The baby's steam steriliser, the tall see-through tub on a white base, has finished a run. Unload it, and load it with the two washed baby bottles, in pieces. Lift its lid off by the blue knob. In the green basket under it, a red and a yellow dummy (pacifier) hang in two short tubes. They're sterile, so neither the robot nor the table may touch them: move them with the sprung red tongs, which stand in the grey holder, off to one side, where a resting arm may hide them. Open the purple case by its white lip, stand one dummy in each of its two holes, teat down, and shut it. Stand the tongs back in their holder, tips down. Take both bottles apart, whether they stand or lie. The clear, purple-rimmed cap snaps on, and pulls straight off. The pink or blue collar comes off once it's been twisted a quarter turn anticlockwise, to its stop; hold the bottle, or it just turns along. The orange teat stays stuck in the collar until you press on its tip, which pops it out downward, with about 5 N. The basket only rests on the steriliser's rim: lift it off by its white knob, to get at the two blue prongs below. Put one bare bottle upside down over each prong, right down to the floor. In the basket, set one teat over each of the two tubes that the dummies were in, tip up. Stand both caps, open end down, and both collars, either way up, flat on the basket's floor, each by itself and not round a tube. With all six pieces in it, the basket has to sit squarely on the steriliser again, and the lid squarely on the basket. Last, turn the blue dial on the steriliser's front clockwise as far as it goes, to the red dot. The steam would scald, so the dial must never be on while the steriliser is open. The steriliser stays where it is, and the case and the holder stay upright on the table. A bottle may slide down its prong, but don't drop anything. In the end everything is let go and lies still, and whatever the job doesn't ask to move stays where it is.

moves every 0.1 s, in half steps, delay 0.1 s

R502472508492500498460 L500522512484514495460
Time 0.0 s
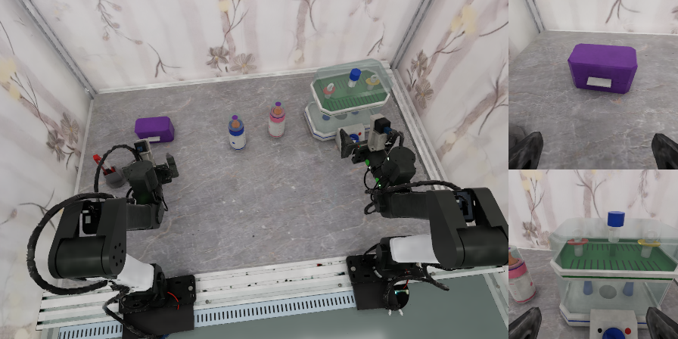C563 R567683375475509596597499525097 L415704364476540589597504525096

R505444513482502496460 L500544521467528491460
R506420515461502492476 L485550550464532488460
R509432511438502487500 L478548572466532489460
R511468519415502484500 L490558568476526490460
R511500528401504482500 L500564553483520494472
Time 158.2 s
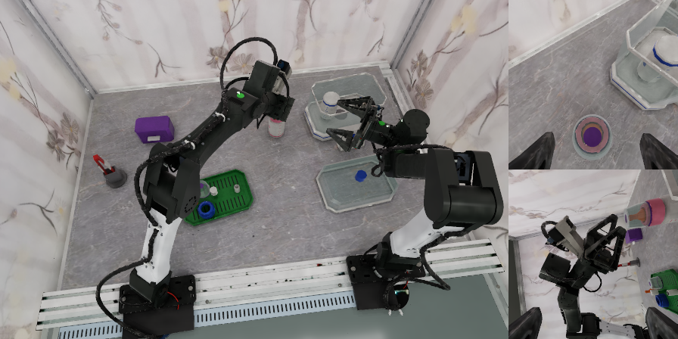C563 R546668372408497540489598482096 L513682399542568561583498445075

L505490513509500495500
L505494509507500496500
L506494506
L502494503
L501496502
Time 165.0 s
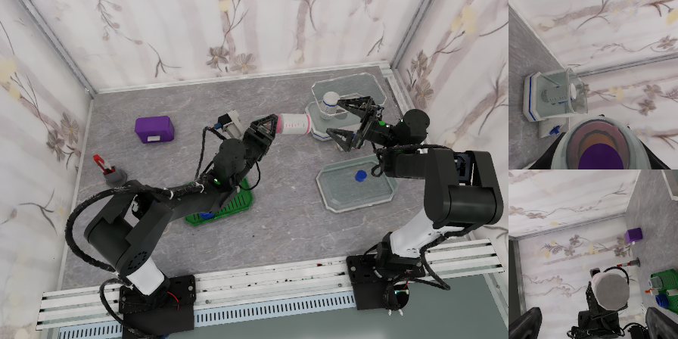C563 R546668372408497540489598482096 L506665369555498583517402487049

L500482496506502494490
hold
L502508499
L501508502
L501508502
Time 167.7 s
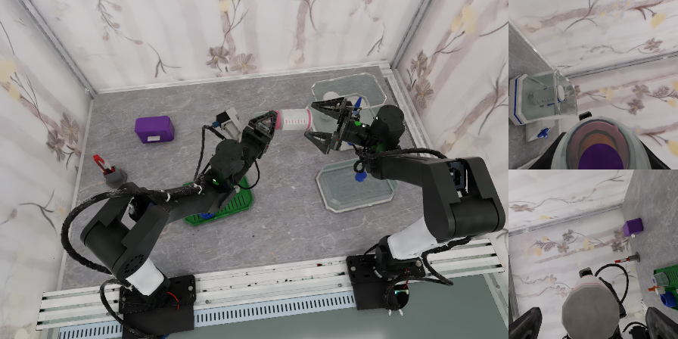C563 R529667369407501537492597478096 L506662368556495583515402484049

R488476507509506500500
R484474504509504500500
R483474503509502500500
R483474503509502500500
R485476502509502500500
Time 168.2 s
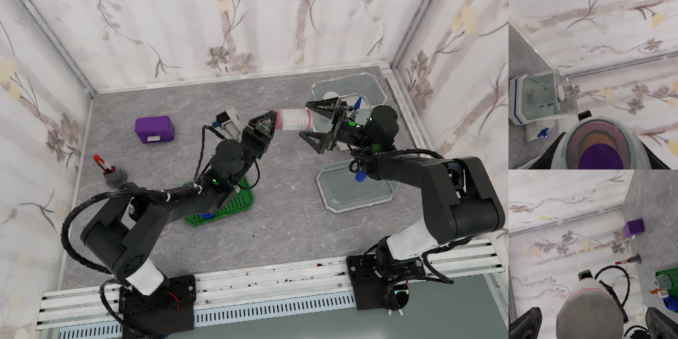C563 R526667370407501538492597479096 L506662368556495583515402484049

R488476502509502500500
R492476502509502500500
R497476504510502501500
R499476503510502501500
R499476503510502501500
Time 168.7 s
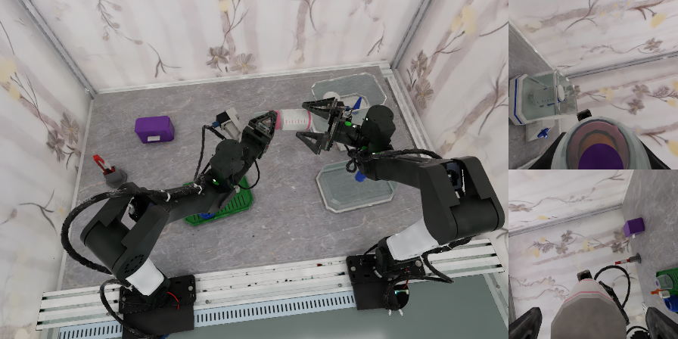C563 R524667369407501538493597478096 L506662368556495583515402484049

R499476503510502501500
R499476503510502501500
R501476502510502501500
R501480502507500501500
R500488500
R500496500
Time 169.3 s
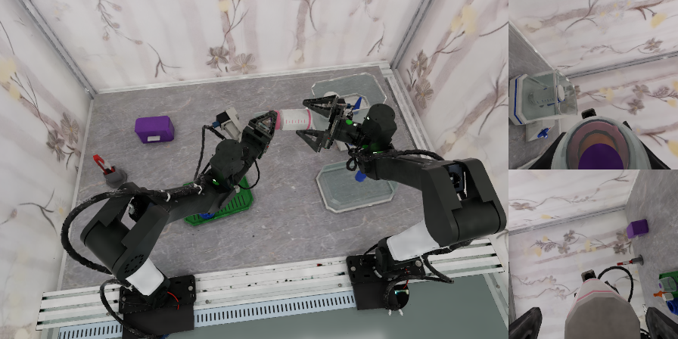C563 R524664370408499538492598482096 L506662368556495583515402484049

hold
hold
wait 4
R500502500500500500460
R500502500500500500460
R500502500500500500464
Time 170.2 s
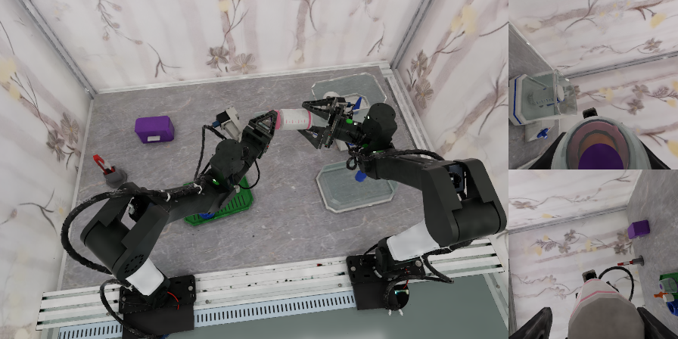C563 R524664370408499538492598482057 L506662369556494583514402484049

R500502500500500500484
R500502500500500500489 L499506498
R500502500500500500490 L499506498
R500502500500500500490 L499506498
L499506498498500501514
L499506498498500501514
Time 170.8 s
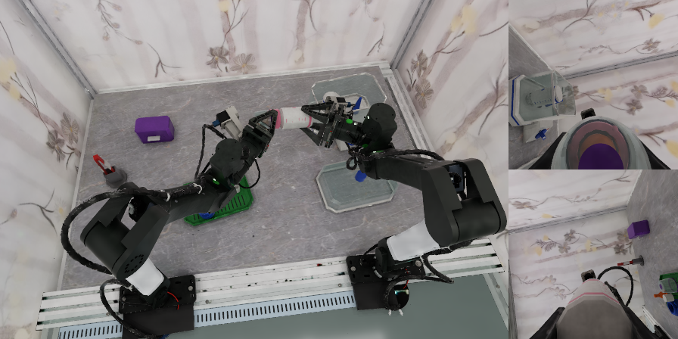C563 R524664370408499538492598482052 L506661369556494583514402483051

L499506498498500501510
L497506499
L497506499
L499506498
L494506497496514505500
L487506498495530507500
L483504494492544511500
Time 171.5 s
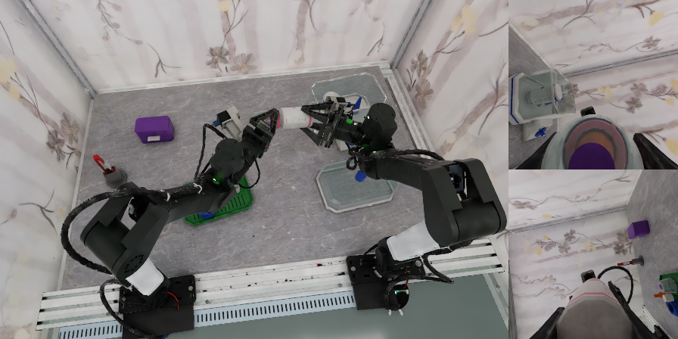C563 R524664370408499538492598483052 L507662369560495580514402483062

L480500488492554511500
L492496477492558511500
L502496471491560509500
L507492471493556508500
L506488474495550507500
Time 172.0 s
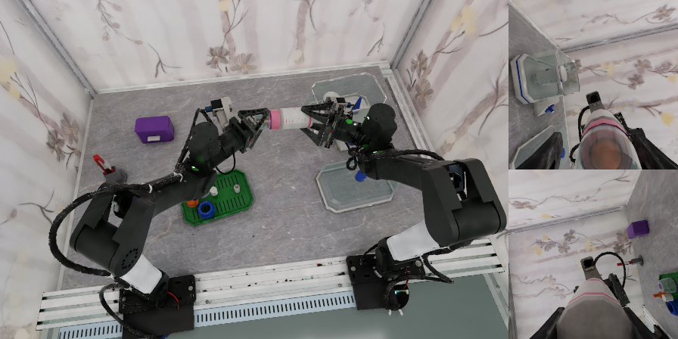C563 R524664370408499538492598482052 L502663369580502560514402485062

L503490477495544507500
L503494480495540507500
L498500485495534507500
L499508489493530508500
L498512492493526508500
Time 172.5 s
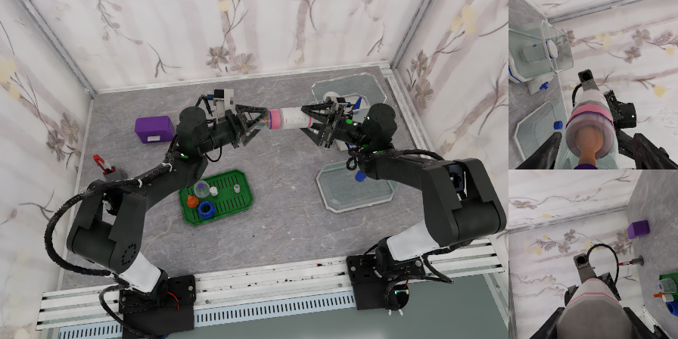C563 R524664370408499538492598483052 L501660367591504541512402482062

L497512495492524507500
L495510496494520506500
L496510497494518506500
L496510497494516506500
L496508500494514506500
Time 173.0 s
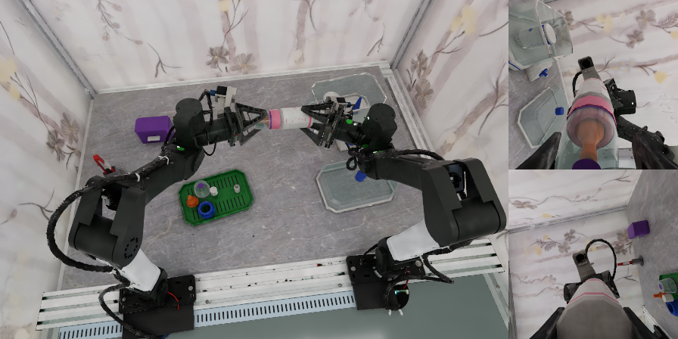C563 R524664370408499538492598483052 L501660365595507529512402482062

L494510501493512504500
L494508501495510503500
L495508503495508503500
L497508504495504503500
L497506506
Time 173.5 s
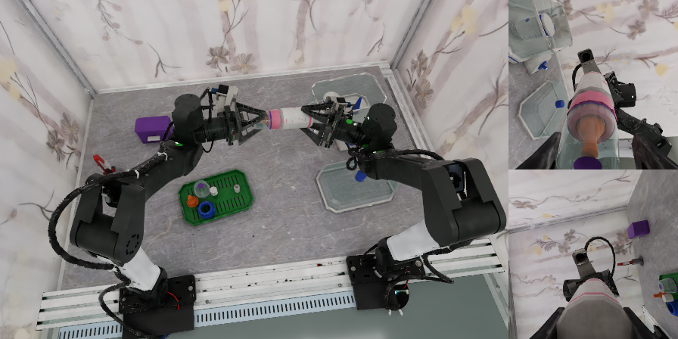C563 R524664370408499538492598483052 L501660365597508524512402483062

L497508506
L497506506
L497506504
hold
hold
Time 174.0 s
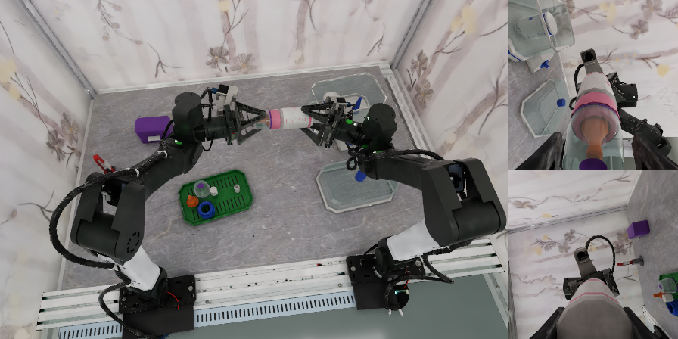C563 R524664370408499538492598483052 L500661365597509523513402485062

hold
hold
hold
L498498501502500499474
L500498500502500499474
L500498500502500499486
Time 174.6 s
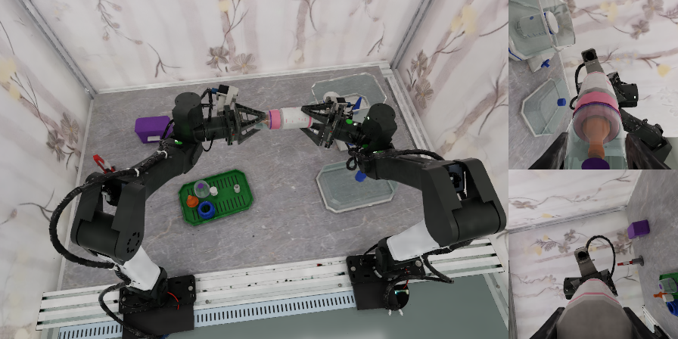C563 R524664370408499538492598483052 L500661365597509523513402485048

L500496500502500499490
L500496500502500499490
L500496500502500499490
L486494496
L472494495
L440492488
L412490483501500502490
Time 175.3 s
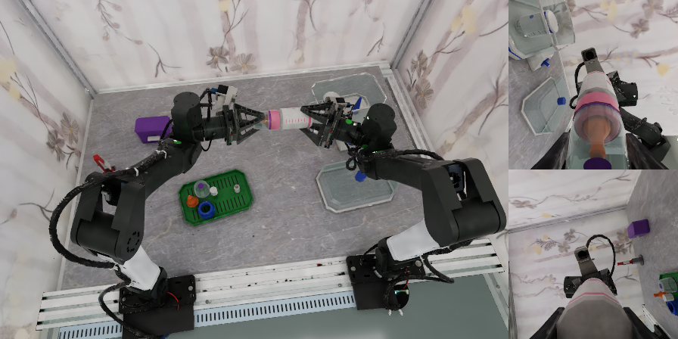C563 R523664369407499538492598482052 L498662365597509522512402485047

L382504477495494507490
L378516463488498511490
L394560463469486531490
L409600473453474547490
L437610474448470563490
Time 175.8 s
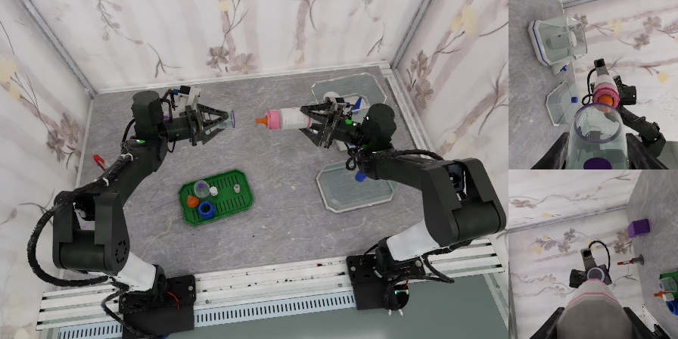C563 R523664369407499538492598482052 L473665366592521532524403494047

L449600471451470576490
L460590461457476582490
L464586452458482588490
L474586441460492592490
L475582439461496593490
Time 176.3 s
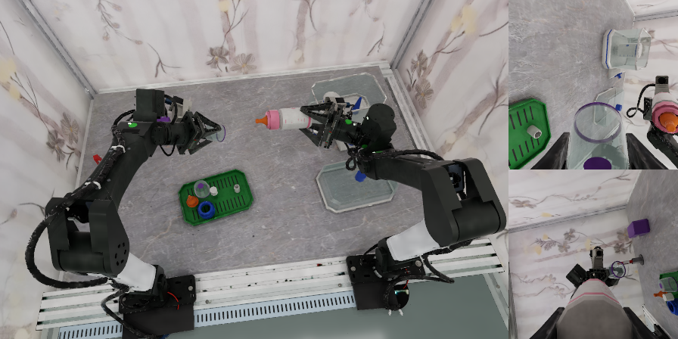C563 R523664369407499538492598482052 L468676364568564536563424518047

L474586437461502593490
L470588434459506594490
L472586438465510593490
L476578440469514591490
L480586436472518580490
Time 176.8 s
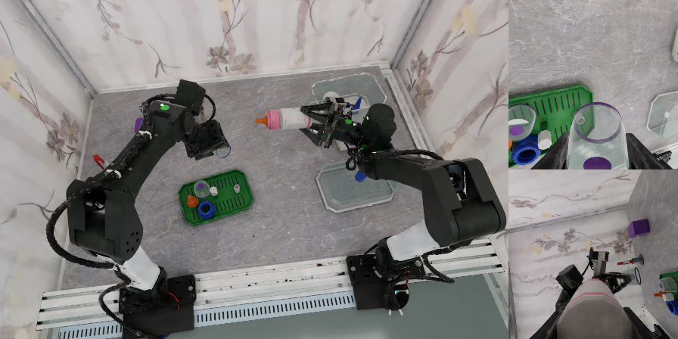C563 R523664369407499538492598482052 L470687359533592522590462521047

L482594432471518571490
L475598443477512552490
L469596458484506537490
L467570466489502525490
L468542476492498518490
